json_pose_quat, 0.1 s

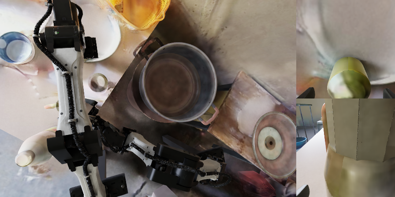R 339 272 67, 70 72 0, 72 -70 -1, 93. L 538 206 61, 19 -2 -98, -5 -100 1, 81. Camera 331 145 714, -1 -24 -97, -18 -96 24
{"right": {"position": [0.339, 0.272, 0.067], "rotation": [0.279, -0.653, -0.271, -0.650], "gripper": 0.093}, "left": {"position": [0.538, 0.206, 0.061], "rotation": [0.006, 0.995, -0.023, 0.095], "gripper": 0.081}}

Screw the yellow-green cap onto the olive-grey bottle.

{"right": {"position": [0.343, 0.269, 0.053], "rotation": [0.268, -0.659, -0.277, -0.645], "gripper": 0.094}, "left": {"position": [0.538, 0.206, 0.050], "rotation": [0.005, 0.996, -0.024, 0.086], "gripper": 0.082}}
